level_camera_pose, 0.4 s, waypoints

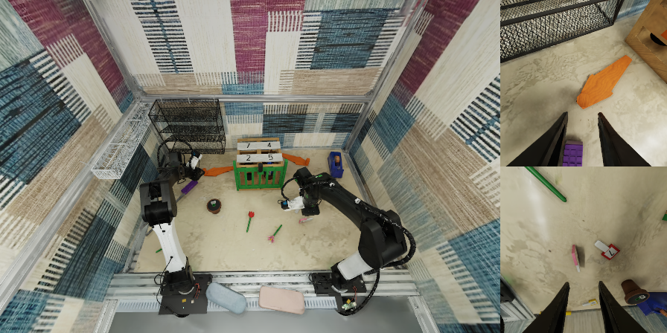R 234 792 393, 6 99 8, -2 -8 100, 41. L -301 834 658, 37 70 61, 87 -2 -50, 41. Camera 897, -2 77 64, 100 2 0
R558698348506599508498492600041 L425708414537570561587498450041

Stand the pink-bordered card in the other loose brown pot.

R555701345514599505483498599042 L425708414537571561587498450042
